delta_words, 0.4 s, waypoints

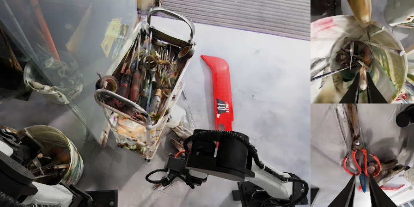R 158 960 134, -2 97 23, -48 -21 85, 28. L -406 787 157, -14 96 25, 64 -10 76, 14. Camera 1044, 3 91 41, 100 -4 0

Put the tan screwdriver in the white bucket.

R right 3 down 3 away 7 tipaway 1 ccw 1 close 1 L down 43 away 10 tipaway 4 cw 1 close 14
